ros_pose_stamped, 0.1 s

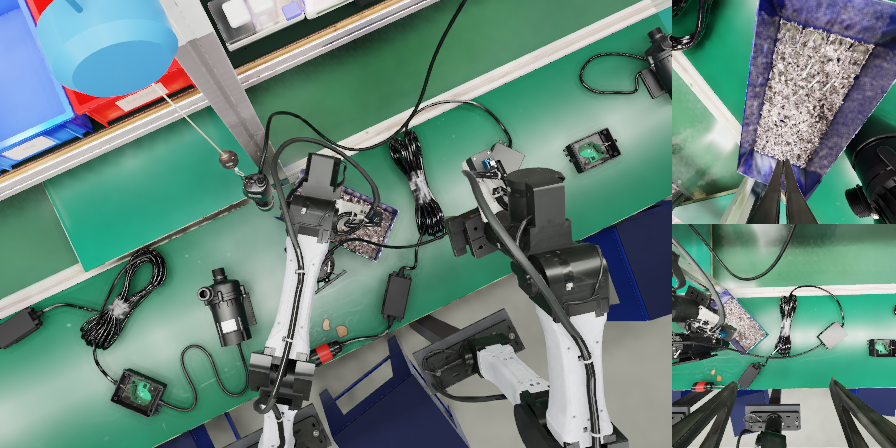R 278 -281 313, 45 0 -89, -3 -100 -1, 92. L 408 -78 94, 10 -16 -98, -83 54 -17, 2. Camera 286 -40 1087, 9 -4 -100, -43 -90 0
right_pose: {position: {x: 0.2775, y: -0.2806, z: 0.3126}, orientation: {x: -0.973, y: 0.017, z: -0.231, w: 0.001}}
right_gripper: {position: 0.0918}
left_pose: {position: {x: 0.4079, y: -0.0783, z: 0.0942}, orientation: {x: -0.472, y: 0.876, z: -0.094, w: 0.007}}
left_gripper: {position: 0.0017}

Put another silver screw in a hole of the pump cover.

right_pose: {position: {x: 0.2776, y: -0.2805, z: 0.3127}, orientation: {x: -0.973, y: 0.017, z: -0.231, w: 0.002}}
left_pose: {position: {x: 0.4252, y: -0.0650, z: 0.1681}, orientation: {x: -0.514, y: 0.841, z: -0.146, w: 0.087}}
left_gripper: {position: 0.0000}
